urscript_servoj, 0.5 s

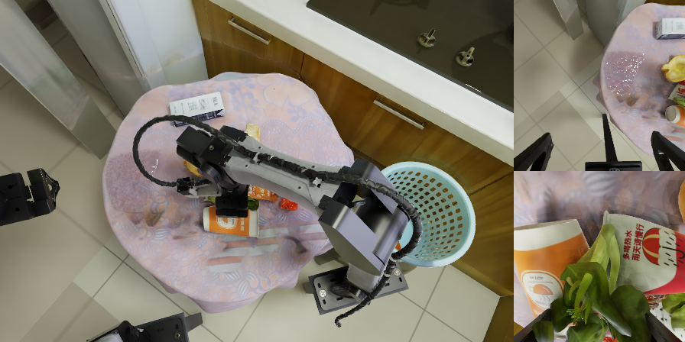R joints 41 107 79 -64 -2 -33, 248 -28 69, -5 0 -100, 96 -28 -4, 78. L joints 13 78 97 -84 6 12, 276 294 300, 45 -1 -89, -1 -100 0, 93. Camera 41 -23 806, 33 -9 -94, -26 -97 0
servoj([0.7172, 1.8656, 1.3764, -1.1182, -0.0282, -0.5761]) # right
rq_move(41) # right
servoj([0.2200, 1.3581, 1.7015, -1.4645, 0.1056, 0.2015]) # left
rq_move(0) # left

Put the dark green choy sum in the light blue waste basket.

servoj([0.7201, 1.8456, 1.4497, -1.2492, -0.0266, -0.5732]) # right
rq_move(44) # right
